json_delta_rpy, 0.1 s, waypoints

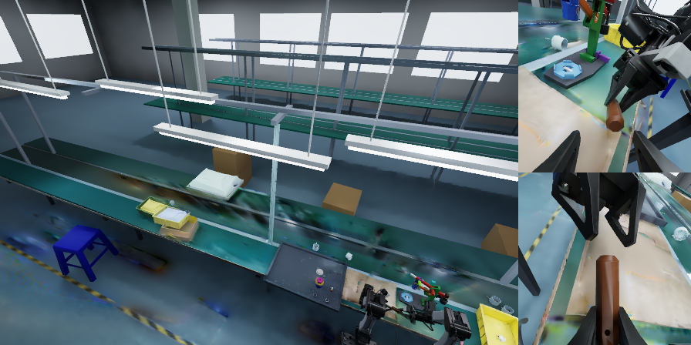R 268 -59 60, 24 87 -43, 93 -8 35, 21. L 268 23 97, 25 -93 -28, -92 -32 25, 56. Camera -861 589 1754, 80 25 -54, 30 -95 0

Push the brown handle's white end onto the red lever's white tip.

{"right": {"position": {"x": 0.0, "y": 0.4, "z": -0.2}, "rotation": {"roll": 0.5, "pitch": 0.6, "yaw": 0.3}, "grip": 0.00}, "left": {"position": {"x": -11.2, "y": -6.2, "z": -8.6}, "rotation": {"roll": -0.3, "pitch": 2.5, "yaw": -0.2}, "grip": 0.61}}
